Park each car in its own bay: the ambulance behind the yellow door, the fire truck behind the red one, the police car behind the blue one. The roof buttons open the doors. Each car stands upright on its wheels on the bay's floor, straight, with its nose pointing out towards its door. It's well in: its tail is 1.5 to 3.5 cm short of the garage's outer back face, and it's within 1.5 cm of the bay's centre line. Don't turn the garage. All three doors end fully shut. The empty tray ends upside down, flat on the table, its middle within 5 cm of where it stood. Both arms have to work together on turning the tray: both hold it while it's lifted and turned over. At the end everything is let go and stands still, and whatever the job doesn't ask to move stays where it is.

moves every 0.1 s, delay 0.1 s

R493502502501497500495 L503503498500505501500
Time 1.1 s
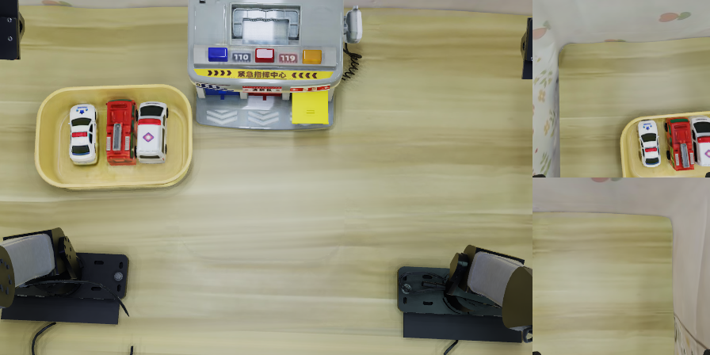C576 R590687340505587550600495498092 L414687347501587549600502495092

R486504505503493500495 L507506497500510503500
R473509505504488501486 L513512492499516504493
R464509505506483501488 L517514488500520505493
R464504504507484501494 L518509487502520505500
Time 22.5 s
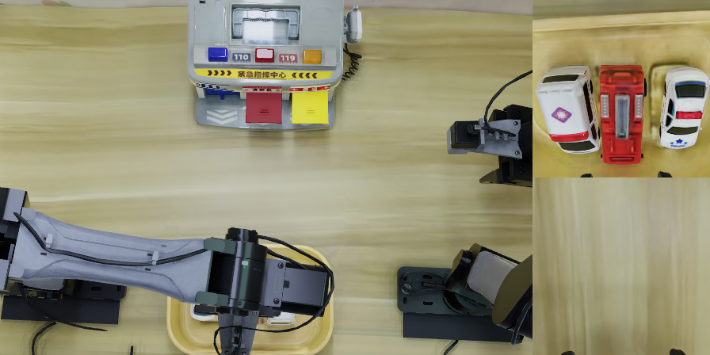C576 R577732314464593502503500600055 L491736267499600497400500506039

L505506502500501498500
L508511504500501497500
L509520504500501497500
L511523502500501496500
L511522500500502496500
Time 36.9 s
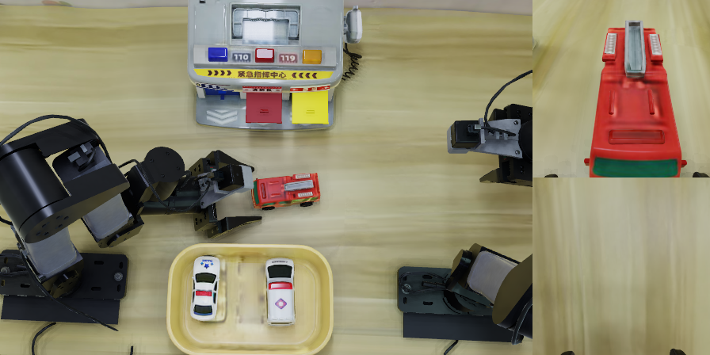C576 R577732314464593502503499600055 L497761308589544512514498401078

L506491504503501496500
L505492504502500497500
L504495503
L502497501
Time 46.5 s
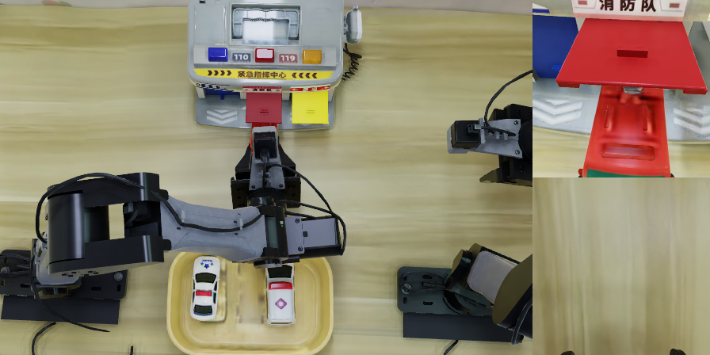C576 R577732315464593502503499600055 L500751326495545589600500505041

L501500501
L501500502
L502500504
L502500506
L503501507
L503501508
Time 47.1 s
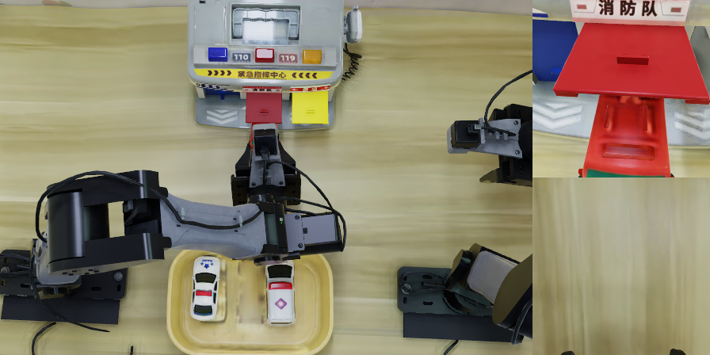C576 R577732315464593502503499600055 L500751328495545589600500506041

L504501510501501499490
L504501511
L504501513502501499490
L505500514503501499490
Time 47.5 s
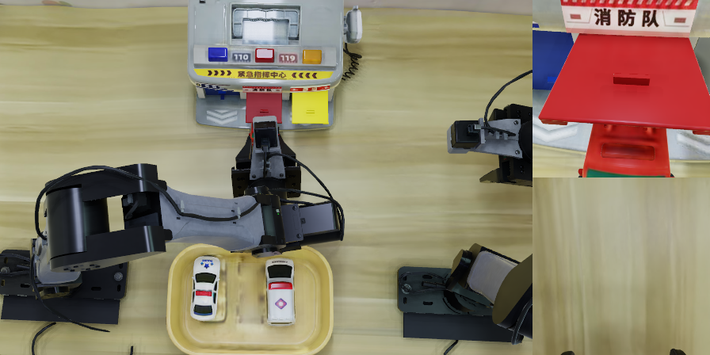C576 R577732315464593502503499600055 L500752331495544590600500506041

L505501514503501499490
L505501514503501499490
L505502514503501499490
L505503515503501499490
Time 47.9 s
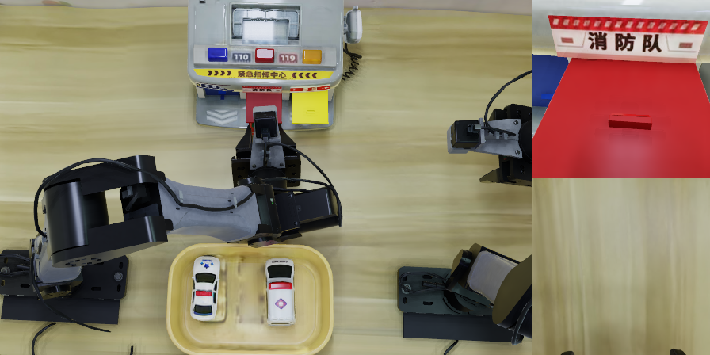C576 R577732315464593502503499600055 L500751336495542591600500506041

L505504515503501499490
L505505515503501499490
L505506514503501500490
L505508513
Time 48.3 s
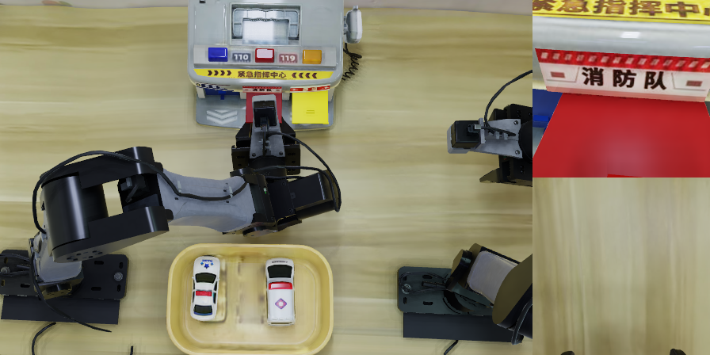C576 R577732315464593502503499600055 L500751340495539592600498506041

L505509510
L503512508501501501490
L502515507
L502516509501501501490
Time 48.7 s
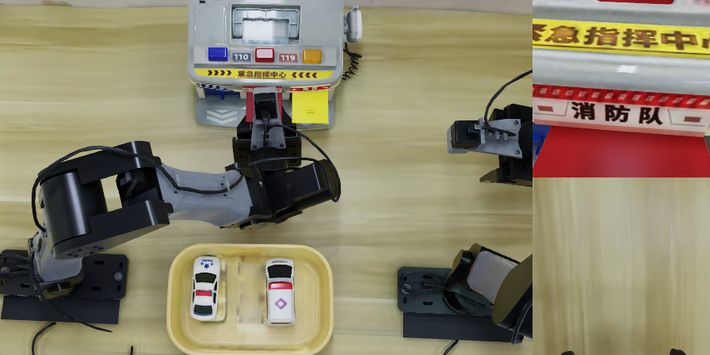C576 R577732315464593502503499600055 L501750343496537593600498506041

L502515507
L502514506
L502514504500500501490
L502514502
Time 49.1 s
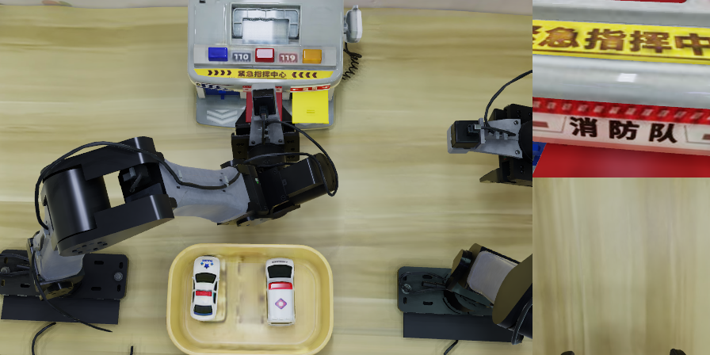C576 R577732315464593502503499600055 L500751345495536593600498506041

L502515501
L503513501
L503513501
L503513501
L503513501
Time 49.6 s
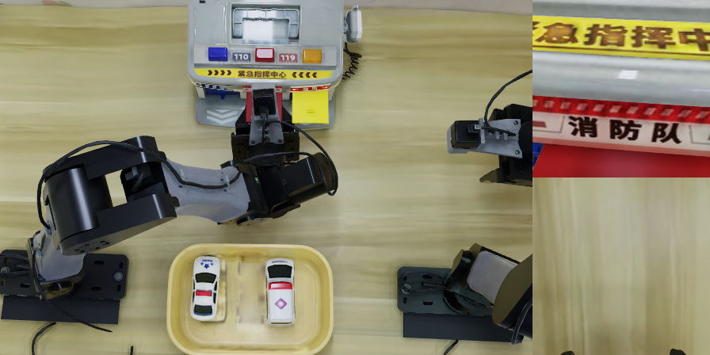C576 R577732315464593502503499600055 L500752346495536593600499506041

L503510501
L503504501
L504501500
L503501500
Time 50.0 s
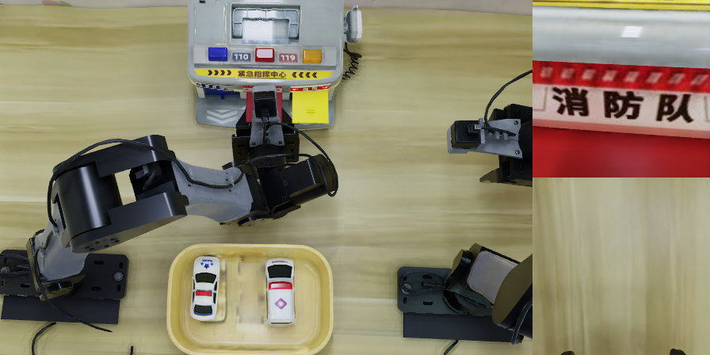C576 R577732315464593502503499600055 L500754346494535593600500506041

L503501500
L503501500
L503501500
L502501500
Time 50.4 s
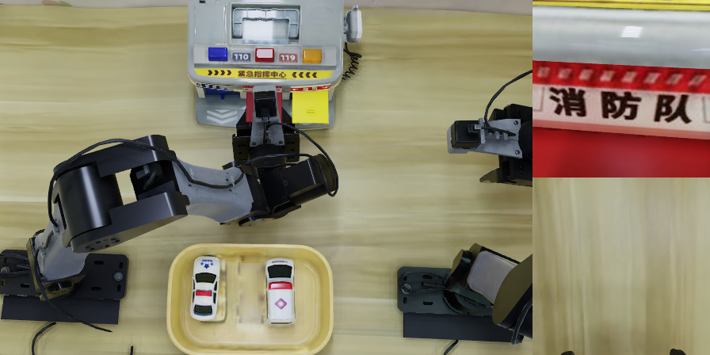C576 R577732315464593502503499600055 L500754346494535593600499506041

L502501499
hold
hold
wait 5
L499501499500500500530
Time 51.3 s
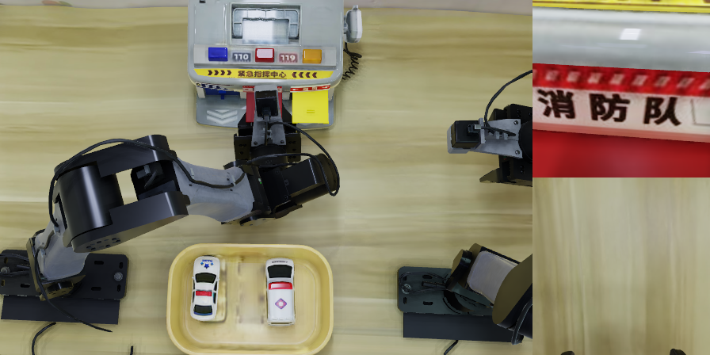C576 R577732315464593502503499600055 L501754346495536593600499506041

L500501499500500500530
L500501499500500500526
hold
hold
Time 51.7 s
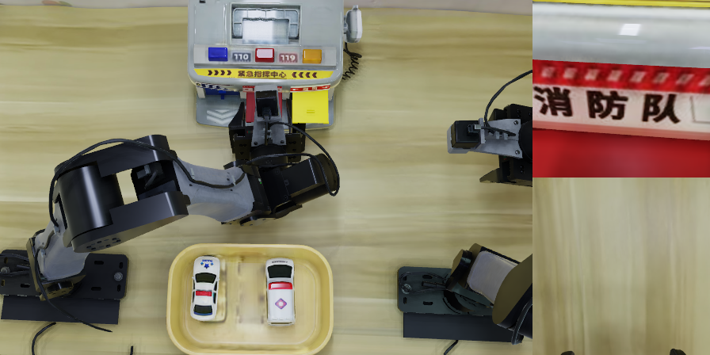C576 R577732315464593502503499600055 L501754346495536593600499506070

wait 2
L498501492498502501500
L498503484496505502500
L498501479496506502500
L498499475496507501500
L497494482498505499500
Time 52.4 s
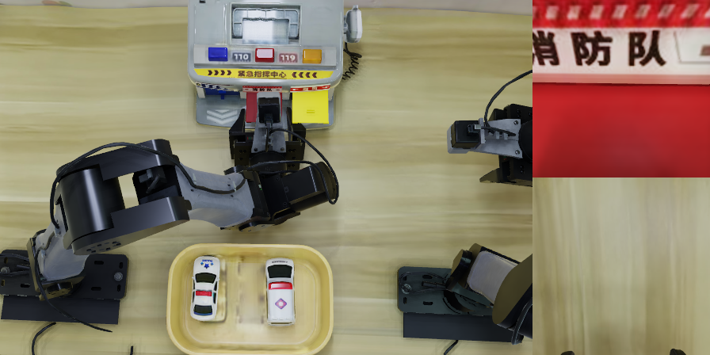C576 R577732315464593502503499600055 L501757342497539592600503502070

L497490491499502497500
L496490497500500496460
L496492498500500497460
L497491498500500496464
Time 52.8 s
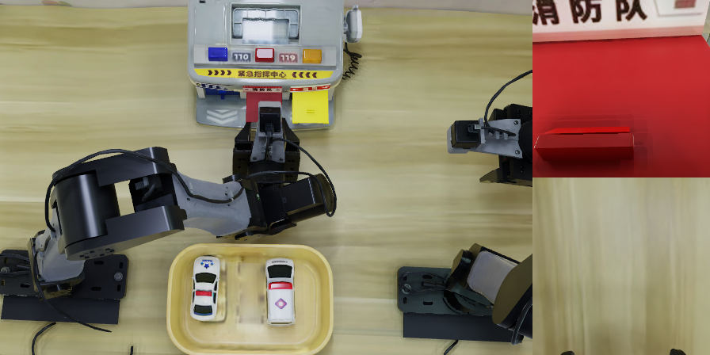C576 R577732315464593502503499600055 L501757339500540592600504498041

L497491498500500497483
L498492498500500497491
L499496499
L498500499
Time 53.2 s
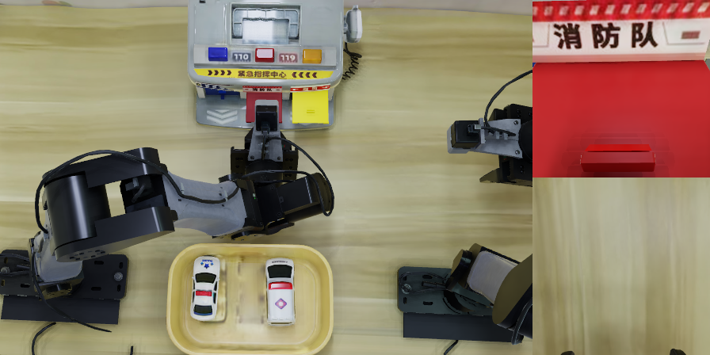C576 R577732315464593502503499600055 L501755339501540592600501499014

L499501499
L503499503501501499500
L506497507503502498500
L506497514505502498500
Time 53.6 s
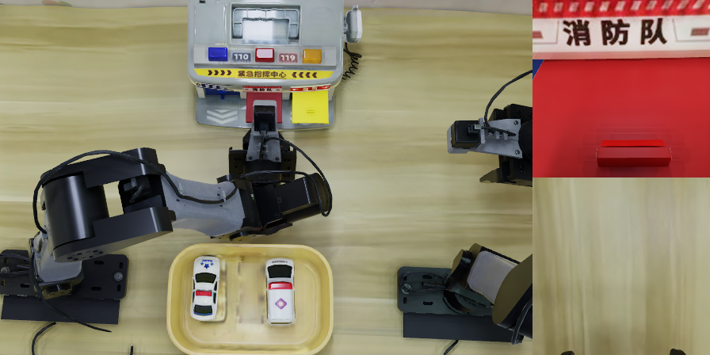C576 R577732315464593502503499600055 L500755339501540592600501498014

L507497521506502498500
L505498525507501499500
L502500525507500501500
L501505519506500503500
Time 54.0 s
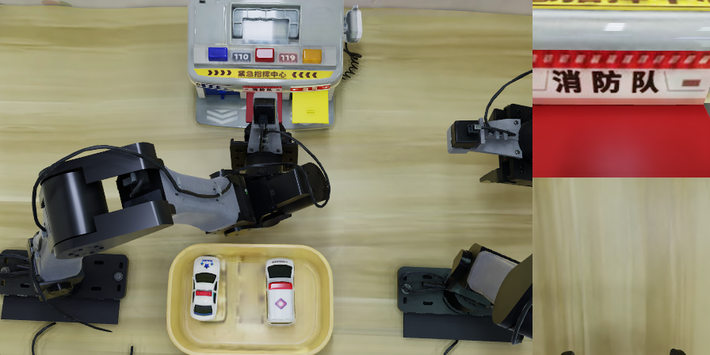C576 R577732315464593502503499600055 L501753343504535593600497497014

L501507516505500504500
L500506514505500503500
L498506515505499503500
L496507514505499503500
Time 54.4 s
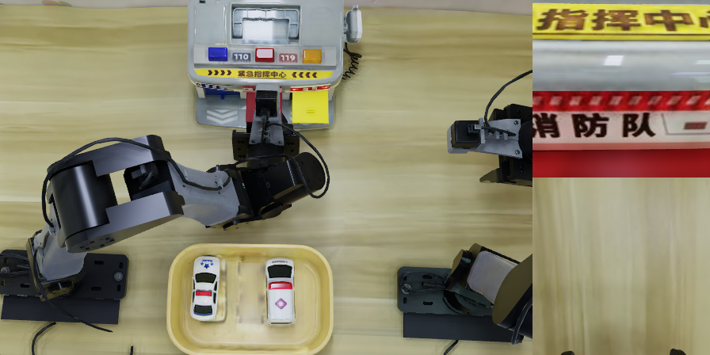C576 R577732315464593502503499600055 L502753347504532595600497496014

L496508513504499504500
L495509512503498504500
L496508510503498504500
L496508508502499503500
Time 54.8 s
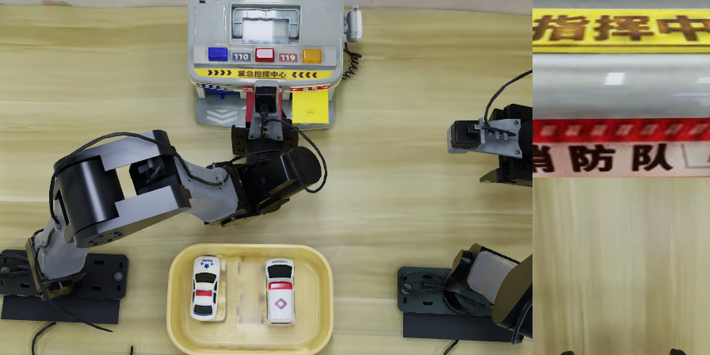C576 R577732315464593502503499600055 L502753349504530595600498496014

L497507506502499503500
L497507505502499503500
L497507505501498503500
L496508505501498503500
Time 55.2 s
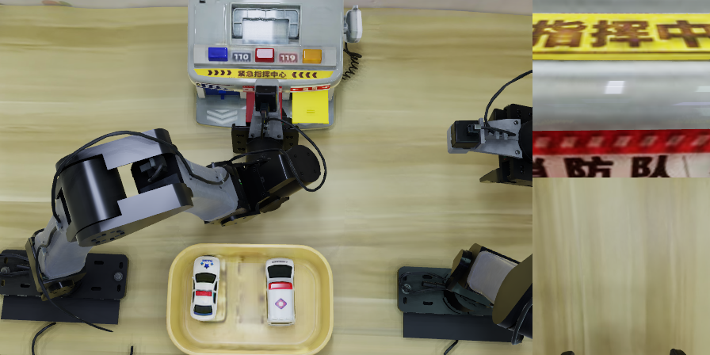C576 R577732315464593502503499600055 L502753350504529596600498496014

L496506505501498503500
L498502504
L500498502
L501498501
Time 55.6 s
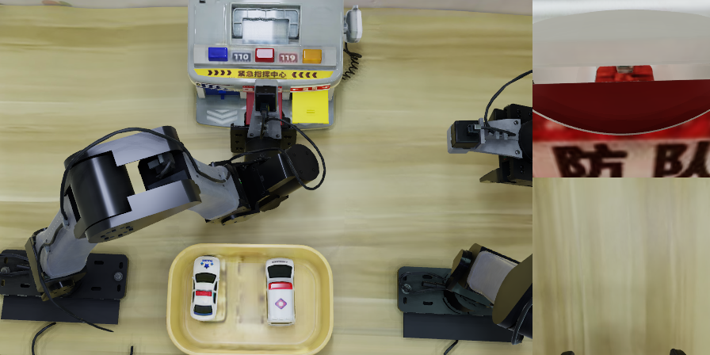C576 R577732315464593502503499600055 L501756351502529596600502497014

L501498501
L502499501
L502499500
hold
L502499501
L502499500
hold
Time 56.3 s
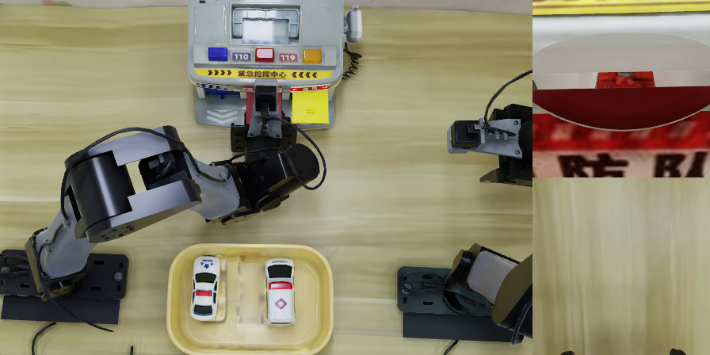C576 R577732315464593502503499600055 L501755351502528596600501498014

hold
hold
L495504492497499502500
L490507484495498503500
L488504470492497504493
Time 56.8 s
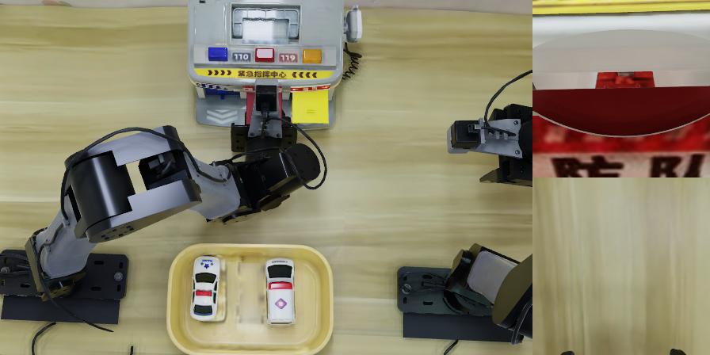C576 R577732315464593502503499600055 L500756351501528596600502499014

L488498459491498503493
L490498464492499503500
L489493466492498502496
L488487469493497500500
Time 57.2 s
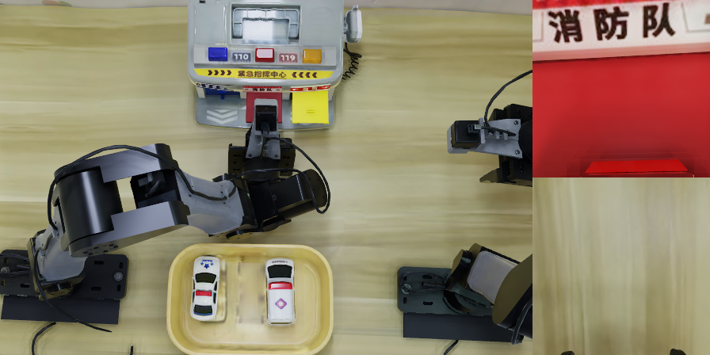C576 R577732315464593502503499600055 L499757341499535594600506498002

R495501496501497500500 L489481464491497500500
R491502493501494499500 L491479459489498500500
R482502487502488498500 L493475460487501501500
R474503482503483497500 L491471463486503502500
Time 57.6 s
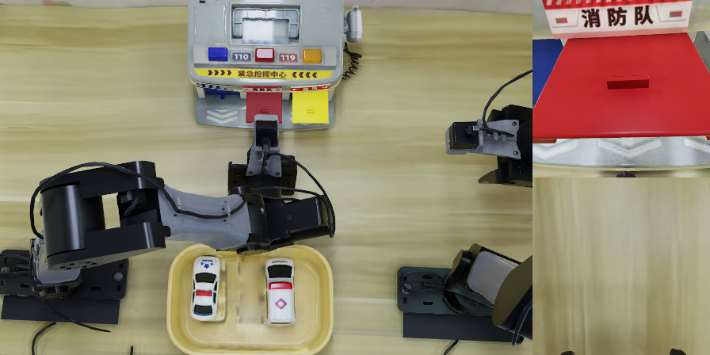C576 R576732314464593501500499600055 L500752331499542591600506499000

R477503483503484497500 L489473471488503502500
R481503484502486496500 L491467480490505502500
R483504485502488496500 L492463488491508502500
R481505484502488496500 L494456491492511502500
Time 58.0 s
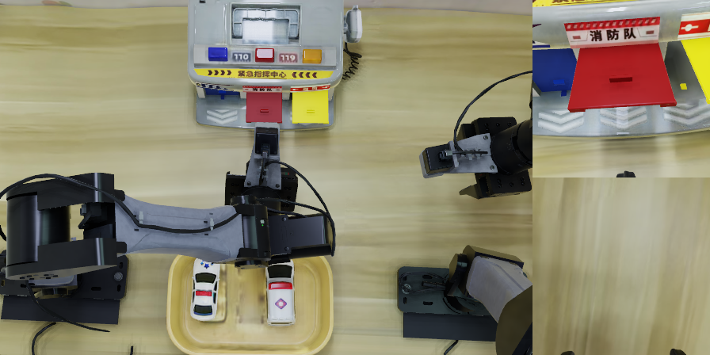C576 R567732309465594498483496598055 L500744324503550587600504494000

R486504488502492496500 L496461493493511502500
R486504490502492496500 L500468505496511502500
R484505490502491496500 L501475518498511502500
R480505488503489495500 L504475530499511499500
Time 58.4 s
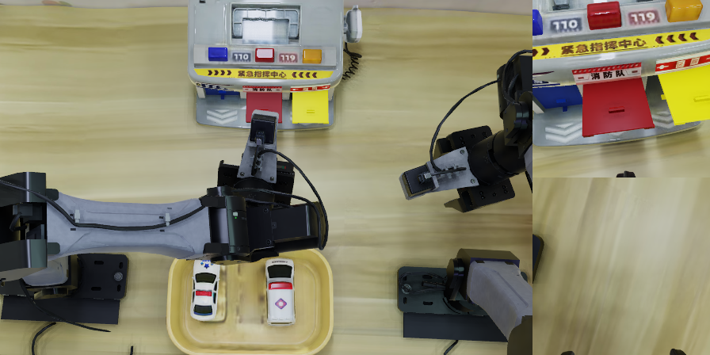C576 R561732305468595494469495595055 L500732324511553584599503485000

R487504493504493496500 L505479522500510497500
R484504492505492496505 L504494522500507496500
R478505491506489496505 L501509524500503496500
R479505491505489496500 L499513521499502496500
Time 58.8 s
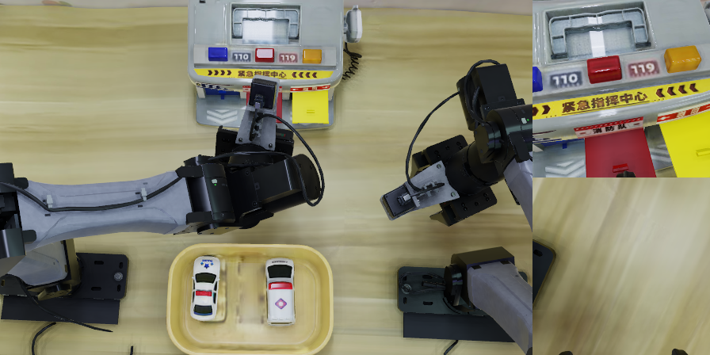C576 R554733300472596491455495589058 L501727334516552584598501481000

R476505491506488497500 L500524514499502497500
R473506491507486497500 L504535502498504499500
R466506486508480497500 L504545501498504500500
R464506486508480497500 L503545503498504500500
